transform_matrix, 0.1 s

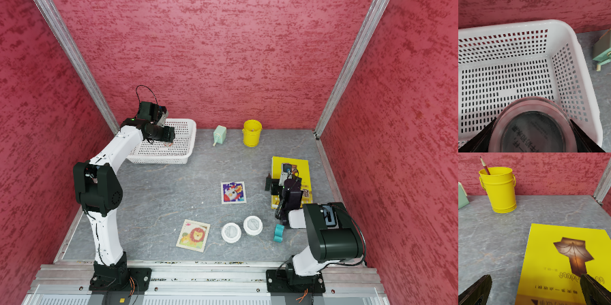R 386 -295 85, 94 -3 -33, -2 -100 3, 93. L 544 218 171, 60 -11 -79, -16 -99 1, 71. Camera -118 -66 866, 63 0 -78, 1 -100 1
right matrix: 0.334 -0.020 0.942 0.386 0.018 -0.999 -0.028 -0.295 0.942 0.026 -0.334 0.085; gripper: 0.093
left matrix: 0.782 -0.162 0.602 0.544 -0.119 -0.987 -0.110 0.218 0.612 0.014 -0.791 0.171; gripper: 0.071

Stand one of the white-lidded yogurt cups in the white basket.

left matrix: 0.779 -0.088 0.620 0.577 -0.067 -0.996 -0.058 0.241 0.623 0.004 -0.782 0.177; gripper: 0.067
